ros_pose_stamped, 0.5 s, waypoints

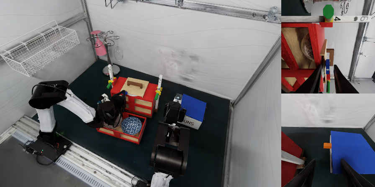R 439 -242 118, 91 5 -42, 6 -100 1, 66. L 348 47 182, 99 15 0, 0 1 100, 31. Camera -134 -299 817, 61 30 -73, 44 -90 0
right_pose: {position: {x: 0.4388, y: -0.2422, z: 0.1177}, orientation: {x: -0.842, y: -0.030, z: -0.539, w: 0.011}}
right_gripper: {position: 0.0663}
left_pose: {position: {x: 0.3480, y: 0.0473, z: 0.1825}, orientation: {x: 0.459, y: 0.536, z: 0.536, w: 0.464}}
left_gripper: {position: 0.0312}

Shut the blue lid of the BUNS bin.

right_pose: {position: {x: 0.4392, y: -0.2412, z: 0.1010}, orientation: {x: -0.843, y: -0.023, z: -0.537, w: 0.004}}
right_gripper: {position: 0.0660}
left_pose: {position: {x: 0.3482, y: 0.0476, z: 0.1827}, orientation: {x: 0.459, y: 0.536, z: 0.536, w: 0.464}}
left_gripper: {position: 0.0313}
